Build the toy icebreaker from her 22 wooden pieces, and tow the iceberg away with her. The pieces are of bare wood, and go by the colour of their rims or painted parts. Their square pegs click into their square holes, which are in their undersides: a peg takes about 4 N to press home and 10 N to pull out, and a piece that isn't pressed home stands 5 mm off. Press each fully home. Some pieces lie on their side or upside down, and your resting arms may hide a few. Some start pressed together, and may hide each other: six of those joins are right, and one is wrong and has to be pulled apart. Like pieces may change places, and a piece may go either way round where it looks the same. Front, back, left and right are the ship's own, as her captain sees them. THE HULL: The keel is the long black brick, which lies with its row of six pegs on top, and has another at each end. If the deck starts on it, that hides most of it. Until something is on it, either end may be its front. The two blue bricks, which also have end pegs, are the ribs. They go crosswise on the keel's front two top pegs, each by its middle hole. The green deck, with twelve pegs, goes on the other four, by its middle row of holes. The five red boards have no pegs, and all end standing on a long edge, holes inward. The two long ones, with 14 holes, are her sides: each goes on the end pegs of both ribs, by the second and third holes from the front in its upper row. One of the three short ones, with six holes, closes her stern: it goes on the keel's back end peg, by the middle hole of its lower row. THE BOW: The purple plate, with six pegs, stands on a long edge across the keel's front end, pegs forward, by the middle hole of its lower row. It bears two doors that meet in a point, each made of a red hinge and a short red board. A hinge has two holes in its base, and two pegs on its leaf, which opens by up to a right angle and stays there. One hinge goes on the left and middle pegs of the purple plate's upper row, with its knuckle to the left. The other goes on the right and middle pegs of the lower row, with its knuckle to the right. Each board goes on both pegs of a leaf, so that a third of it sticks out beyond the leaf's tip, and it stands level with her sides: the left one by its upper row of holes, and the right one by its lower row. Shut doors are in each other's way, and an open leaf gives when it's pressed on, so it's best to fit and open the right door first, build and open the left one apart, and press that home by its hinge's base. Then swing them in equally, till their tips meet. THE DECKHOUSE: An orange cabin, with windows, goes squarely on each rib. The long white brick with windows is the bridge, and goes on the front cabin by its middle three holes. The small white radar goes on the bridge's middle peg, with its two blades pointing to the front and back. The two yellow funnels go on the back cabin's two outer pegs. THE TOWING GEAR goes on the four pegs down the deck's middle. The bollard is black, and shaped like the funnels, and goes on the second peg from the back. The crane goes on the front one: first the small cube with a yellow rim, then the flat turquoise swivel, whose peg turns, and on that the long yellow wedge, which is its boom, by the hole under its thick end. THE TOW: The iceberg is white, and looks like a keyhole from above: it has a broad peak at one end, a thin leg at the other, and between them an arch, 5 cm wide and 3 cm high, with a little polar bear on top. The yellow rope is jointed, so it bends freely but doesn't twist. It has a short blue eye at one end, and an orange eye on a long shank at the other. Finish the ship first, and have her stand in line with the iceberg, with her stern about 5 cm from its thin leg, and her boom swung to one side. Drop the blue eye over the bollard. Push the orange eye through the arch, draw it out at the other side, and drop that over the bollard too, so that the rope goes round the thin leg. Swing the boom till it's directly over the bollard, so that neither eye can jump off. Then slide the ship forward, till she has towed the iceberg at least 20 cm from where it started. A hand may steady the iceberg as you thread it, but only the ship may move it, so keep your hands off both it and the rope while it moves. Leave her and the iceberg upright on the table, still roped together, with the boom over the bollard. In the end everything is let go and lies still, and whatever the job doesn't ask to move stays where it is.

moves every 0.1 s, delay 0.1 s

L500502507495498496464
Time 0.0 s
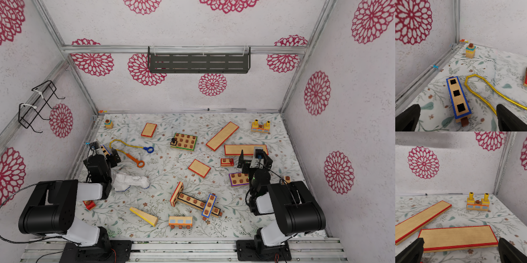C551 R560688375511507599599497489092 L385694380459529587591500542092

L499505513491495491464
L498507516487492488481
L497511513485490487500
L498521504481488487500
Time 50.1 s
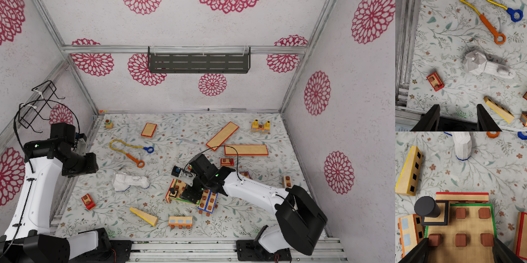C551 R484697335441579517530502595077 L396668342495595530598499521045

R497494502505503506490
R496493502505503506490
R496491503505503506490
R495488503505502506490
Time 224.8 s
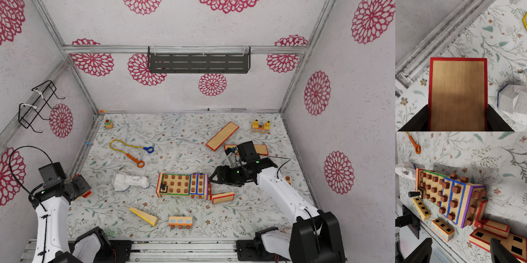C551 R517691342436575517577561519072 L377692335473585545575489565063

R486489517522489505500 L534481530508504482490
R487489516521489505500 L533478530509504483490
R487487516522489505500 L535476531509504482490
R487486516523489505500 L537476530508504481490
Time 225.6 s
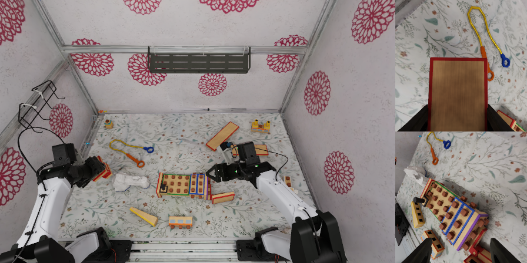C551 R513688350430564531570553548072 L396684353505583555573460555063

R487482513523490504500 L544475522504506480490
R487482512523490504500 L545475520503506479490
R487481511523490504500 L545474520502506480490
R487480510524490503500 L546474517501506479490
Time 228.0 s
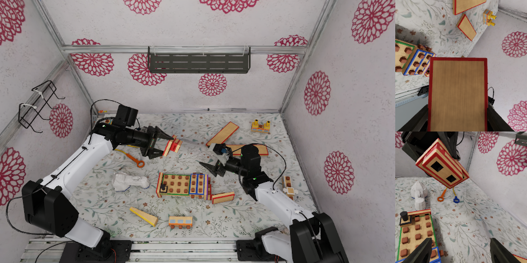C551 R504667358415516549545476586072 L474658361584553510539427556063

R494474492527495502500 L527479485490509489490
R494473491529495501500 L515483491494505492490
R495470489532495501500 L507485494497504494490
R495467488534495501500 L505486496498503495490
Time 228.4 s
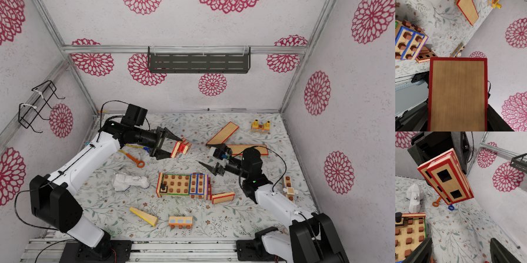C551 R504664357413508549542461582072 L480656358587550502539430560063

R496468486534496502500 L505486496499503495490
R496468484534496502500 L505487496499503495490
R491472489527497502500 L504490496499503496490
R488476494521498502500 L502494497499502497490
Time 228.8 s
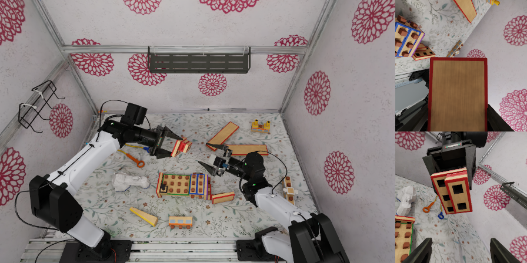C551 R502657354411494545539439569072 L481653358588547501537429560063

R486481498515499501500 L501497498
R488486503511500501500
R490486506509502501500
R490484508509502502500
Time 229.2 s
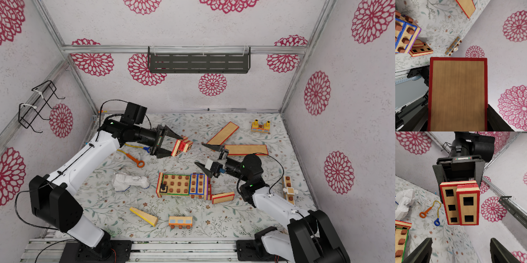C551 R499655352409491542536433565072 L481652357589545499537428560063

R490484507508502502500
R491485508508502502500
R494486506507502502500
R496487506506502502500
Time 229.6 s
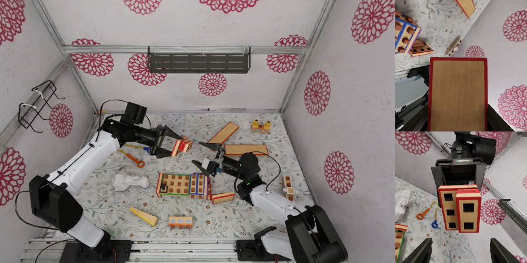C551 R496654353409490541536431563072 L481652357589545499537428560063

R497487504506502502500
R497488504505502502500
R498488504505502502500
R498488504505502503500
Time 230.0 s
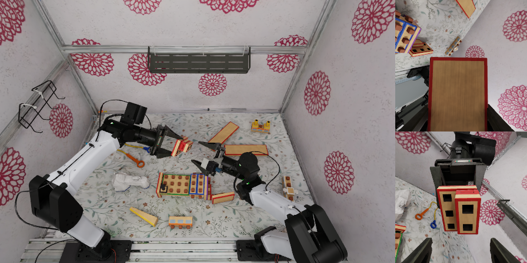C551 R496654354410490542537431562072 L481652357589545499537428560063

R498490503504501502500
R499494502503501501500
R500496501
hold
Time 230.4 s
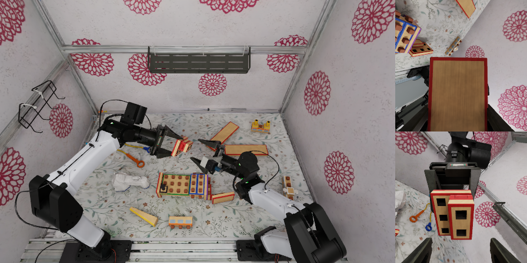C551 R496651354410486542539429559072 L481652357589545499537428560063

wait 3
R497500501
R494500502
R490500504500500501500
R490501505
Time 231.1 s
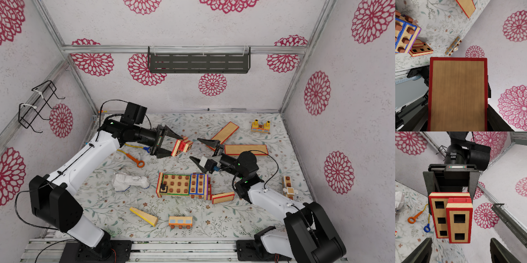C551 R494651355410486542539429559072 L481652357589545499537428560063

R493501505
R495498504
R494497504
R495499504
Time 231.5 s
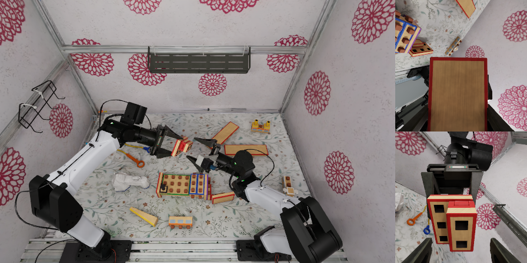C551 R491650356410485542539429558072 L481652357589545499537428560063

R495501505
R495501505
R495500504
R497500502
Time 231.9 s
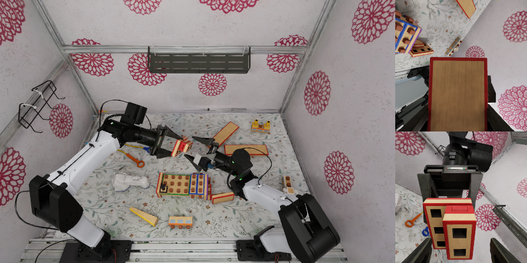C551 R490650357410485542539429558072 L481653357589545500537429560063

R499502502
R500503501
R500503501
R500503501
R500503501
R500502501
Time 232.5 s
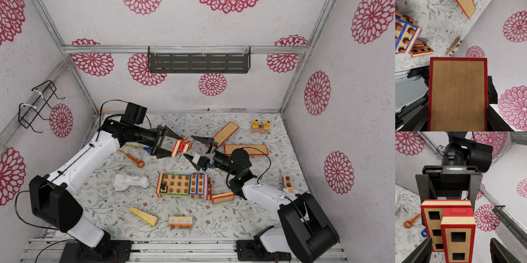C551 R489650357411485542539429558072 L481653357589545500537429560063

hold
R500500500500500500460
R500500500500500500460
R500500500500500500460
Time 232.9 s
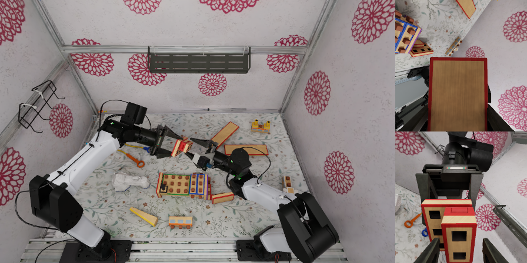C551 R489650357411486542539429559033 L481653357589545500537428560063

R500500500500500500467
R500500500500500500470
R500500500500500500470
R500500500500500500470
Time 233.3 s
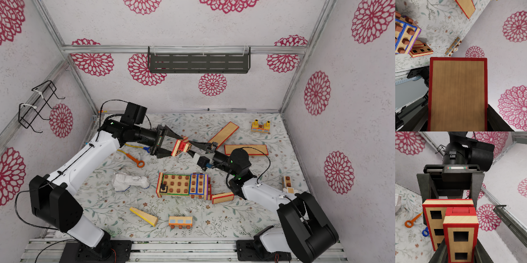C551 R489650357411486542539429559030 L481652358589545500537428559063

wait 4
R501499499498504497490 L499500500502496503490
R503499498496508493490 L498499500504492507490
R504498496494512490490 L496498500507488509490
R505495495494513489490 L496494500509486511490
R504496497493514488490 L495495502509484512490
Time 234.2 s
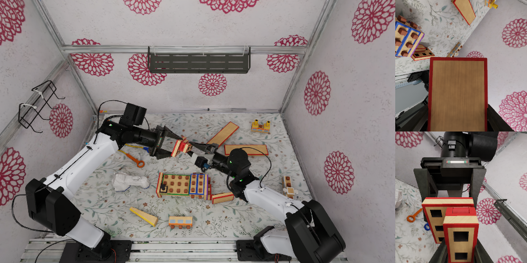C551 R489650356414494550539429559030 L480652357586551509537428560063

R505499499492515488490 L496498504509484512490
R505501499491516487490 L496501504508483512490
R506501498491515487490 L497500503508484512490
R506498498492515488490 L498498503508484512490
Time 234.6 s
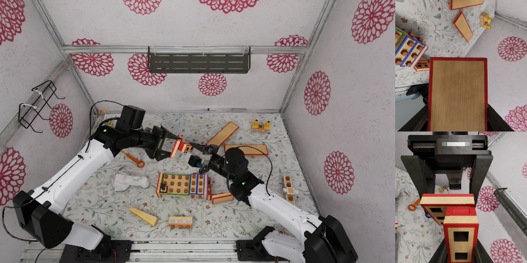C551 R490650355421506561539429559030 L478651357577559524536428560063

R506497497493515488490 L498497501508485511490
R505496496493515488490 L498496500508485511490
R505494495493514489490 L498494498508486511490
R505494495496510493490 L499495497506490507490
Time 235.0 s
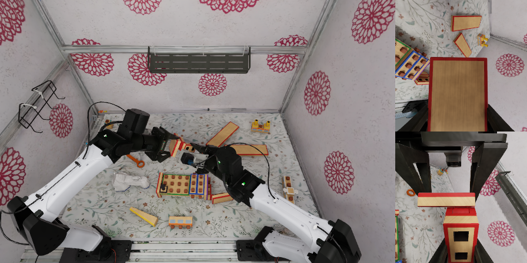C551 R491650355433522571539429558030 L477651358564565540536428559063

R504495497498505496490 L500495498503494504490
R502495498 L500496498502498502490
R501495498 L500495498
R500494498 L500495499
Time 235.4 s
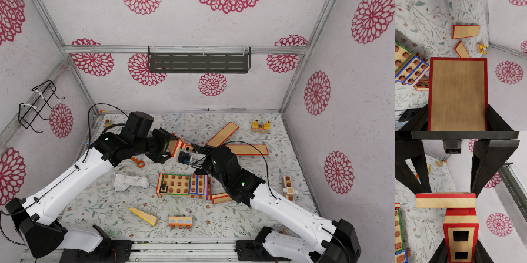C551 R492650354439528574539429558031 L477651357559567546536428559063

R500494498 L500495498
R500494498 L500495498
R500495498 L500495499
R500495498 L500496499
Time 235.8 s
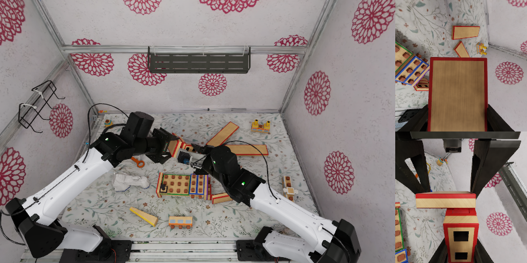C551 R492650354439528574538429559031 L477651357558567546536428559063

R500496498 L500497499
R500497499 L500498500
R500497499
R500498499
R500498499
R500498499
hold
R500499500500500501516
R500499500500500501516
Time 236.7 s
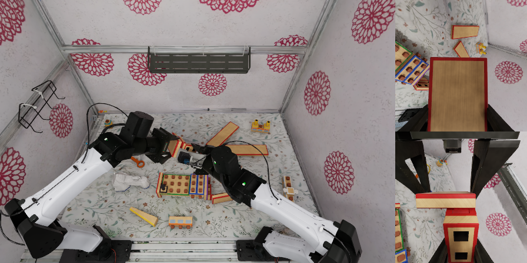C551 R492649353439527574539428558031 L477650357558567546536428559063

R500499500500500501514
L501498502
R499502501 L502497502
R499502501 L502497502
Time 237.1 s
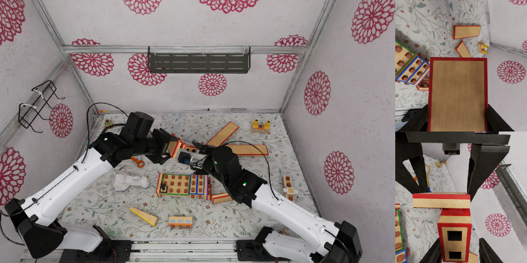C551 R492648353438526574539428558045 L477650356558568546538428558063

R499502501 L502497502
R499502501 L501498502
R499502501 L501498502
R499502501 L501498502
R499503501 L501498501
R499504501 L501499501
R500505501
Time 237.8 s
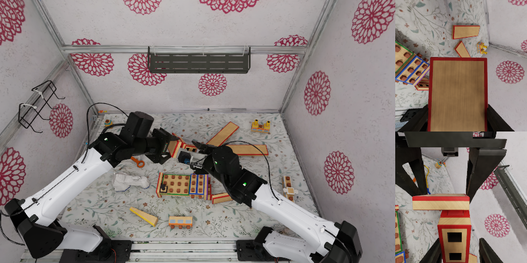C551 R492648353438525574539428557045 L477650357558567546537428559063

R500504500
R500503500
R500503500
R500503500
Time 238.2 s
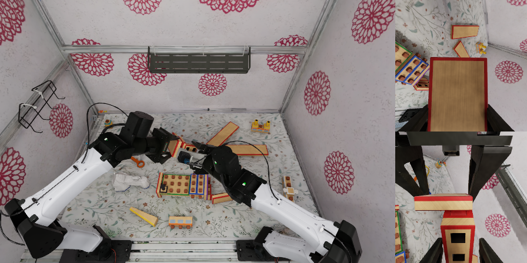C551 R492648353438526574539429558045 L477650357558567546536427558063

R500503500
R501502500
hold
hold
R501502500
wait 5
R507498492
R513494485
R519491479
R521490475
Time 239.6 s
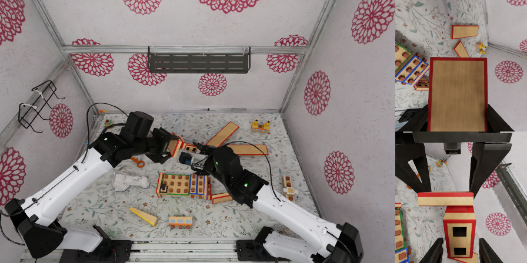C551 R495646351438526574540429558045 L477650357558567546536427558063

R516504483503496494500 L501505498503506504490
R511518493505492487500 L503509497506512508490
R507529499508488481500 L504513495509517511490
R506529500510485479500 L505515495511521512490
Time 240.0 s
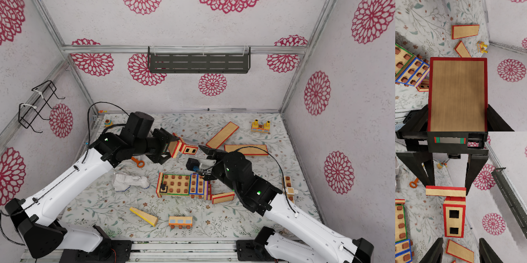C551 R499647347437527573533424557045 L477651357558567545543427553063

R503524496512482479511 L505518494511523513490
R502520493514480480511 L506517494512524513490
R502519491515478481506 L507517494512524513490
R504520490515478482500 L507519494512525513490
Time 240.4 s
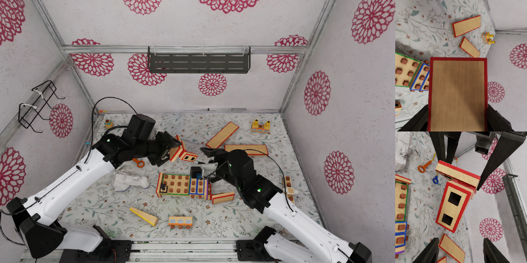C551 R501655348432533566509415552055 L478654355559569541561428534063

R504518489516477484500 L507520494512525512490
R504517488517476485500 L507520494512525512490
R503516486518476486500 L507520494512526512490
R503514486518476487500 L508518494512526511490
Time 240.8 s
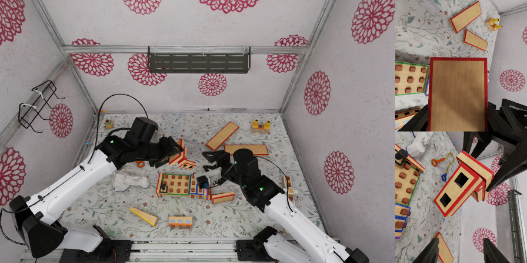C551 R504661347426536557487410541055 L479659353560572535574433511063

R489514491516479490500 L507519494511526511490
R479514498513483493500 L507518494510524510490
R476514502510487496500 L506515494508520508490
R482507501507491498500 L505516493508520508490
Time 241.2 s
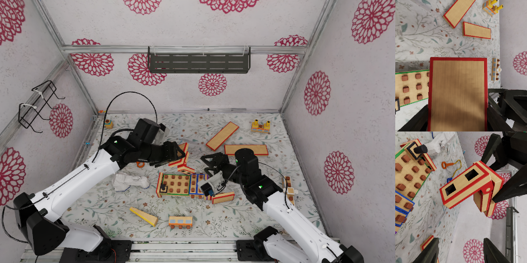C551 R501667347422538549474408529055 L480662352560574531579440488063

R491498500507494500500 L505518492509522508490
R494494498506496501500 L505520491510525508490
R495495498505496501500 L506520491511526509490
R496497497504497500500 L506515494508520506490
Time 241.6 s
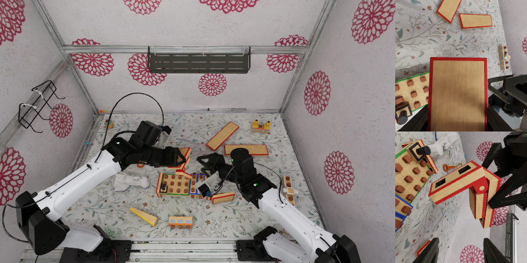C551 R500667347420536548473407525055 L480666349560575526579448467063

R496498497503497500500 L506513494508519505490
R497500497502497500500 L505513494507518505490
R498500498 L505514494507518505490
L505514494506518505490
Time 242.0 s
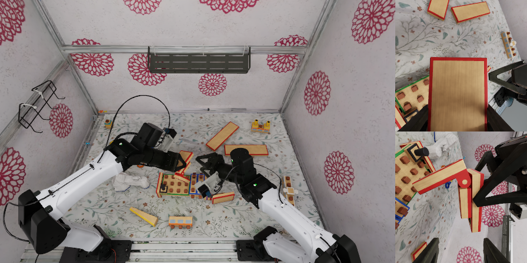C551 R499666347419535547473406522055 L481668348561576523575455451063

L505515493506518504490
L505515492506519504490
L504513493504515503490
L504508496502510502490
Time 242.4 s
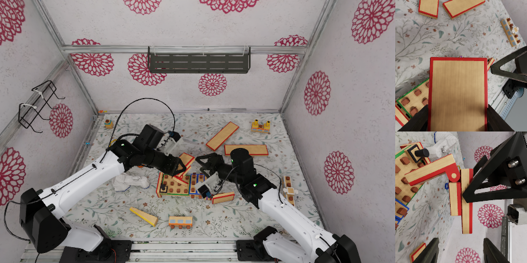C551 R499666347419535547473406522055 L481671347561577519569461439063

L504507497500506501490
L504507497499504501490
L504506497499504501490
L504507497498503501490
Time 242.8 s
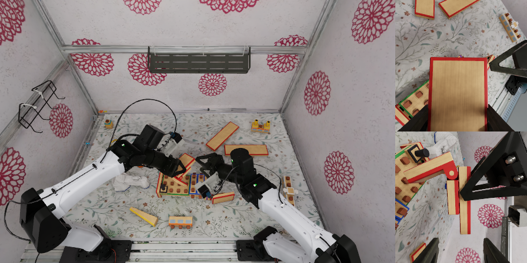C551 R499666347419535547473406522055 L482671346561577518566463435063

L503506498498503501490
L502503498
hold
hold
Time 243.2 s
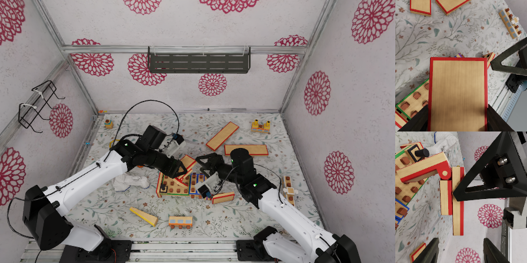C551 R499666347419535547473406522055 L482673346561578516565463434063

hold
hold
hold
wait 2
L500498500
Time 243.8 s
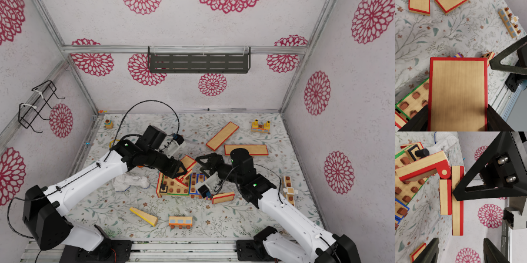C551 R499666347419535547472406522055 L482673346561578515565463434063

L500498501
L500498501
L500498501
L500498501
L500498501
hold
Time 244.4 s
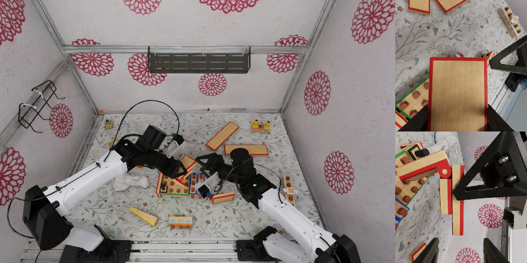C551 R499666347419535547472406522055 L482673346561578515565463434063

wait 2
R499502501
R497505501
R494506503499501501500
R492506504
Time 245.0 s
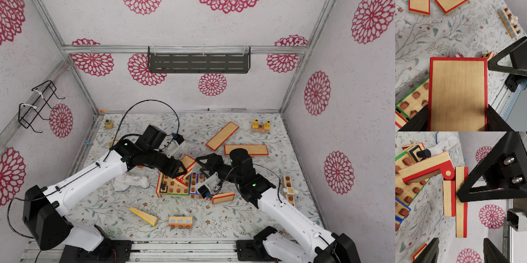C551 R498668346419536546472407523055 L483672346561578515565463434063

R492502507
R493499509502502502500
R493497509502502502500
R493496509502502502500
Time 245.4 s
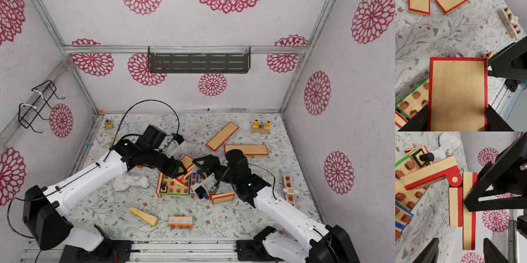C551 R495671347419537545472407525055 L483672346561578515565463434063

R493496509503502502500
R493495509503502502500
R495493508503502502500
R495493508503502502500
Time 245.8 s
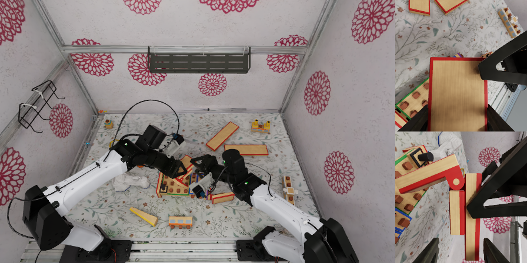C551 R493673348418537544471407525055 L483672346561578515565463434063

R494493509503502502500
R495493508503502502500
R494492509503502502500
R493490509504502502500
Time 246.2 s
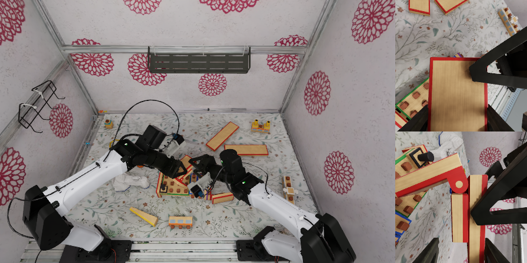C551 R492674349419537544471408525055 L483672346561578515565463434063

R494490509503502502500
R496488508504502502500
R498486508504502503500
R498484507504502503500
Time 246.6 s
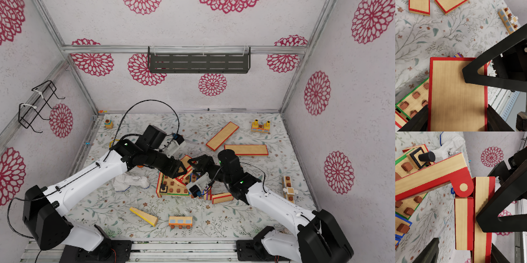C551 R491675349419538544471408526055 L483672346561578515565463434063

R498485507504502503500
R498486506504502503500
R498487506503501502500
R498490504502501502500
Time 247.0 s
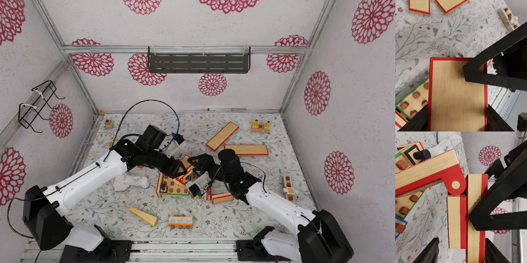C551 R491673351419536546473407524055 L483672346561578515565463434063

R499494502
hold
R501502499
R501502499
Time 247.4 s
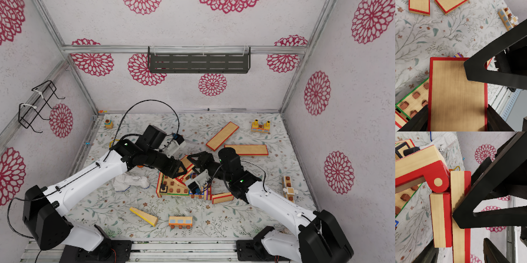C551 R490671351419534547474406523055 L483672346561578515565463434063

R500502499
R500502499
R500502499
R501502499
R501502499
R501502499
R500502499
R500502499500500499460
R500502499500500499460
R501502500500500499463
R501502500500500499483
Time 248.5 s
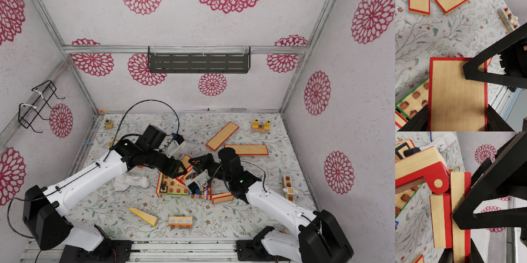C551 R490671351419534547474406523016 L483673346561578515565463434063

R501502500500500500485
R501502500500500500485
R501502500500500500485
R501502500
R501502500
R501502500
R501502500
R501502500
